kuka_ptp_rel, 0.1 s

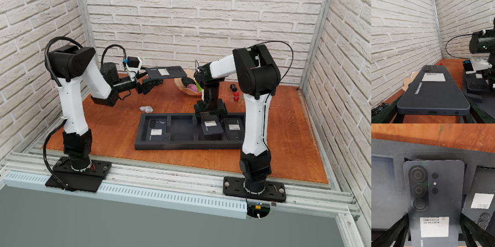R joints 33 100 68 -49 5 17, 296 -128 64, 17 0 -99, 27 -96 5, 78. L joints -8 99 32 75 47 7, 378 127 209, 57 -81 10, -79 -58 -21, 78. Camera -601 -174 701, 80 13 -59, 16 -99 0

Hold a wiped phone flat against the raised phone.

R: PTP_REL {A1 -0.48, A2 0.38, A3 3.51, A4 -2.68, A5 -2.15, A6 -8.08}
R: GRIP(36.8)
L: GRIP(37.2)
